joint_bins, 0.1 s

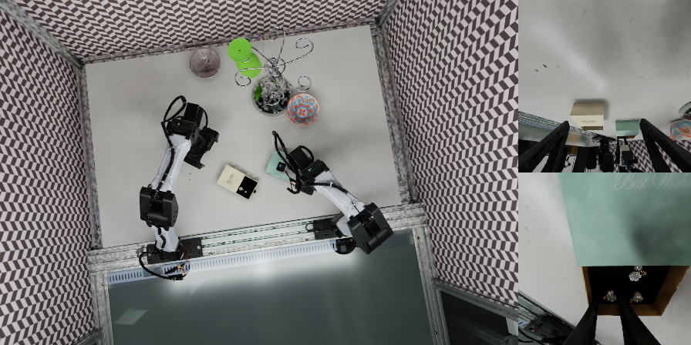R joints 30 81 44 -53 0 -29, 181 -202 34, -1 -1 -100, 85 -53 -1, 28. L joints -21 116 96 -74 17 -74, 325 128 87, -19 -25 -95, 81 -59 -1, 94. Camera 82 -18 1495, 10 -1 -99, -14 -99 0

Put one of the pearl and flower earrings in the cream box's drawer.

128 128 128 128 128 128 77 128 128 128 128 128 128 255
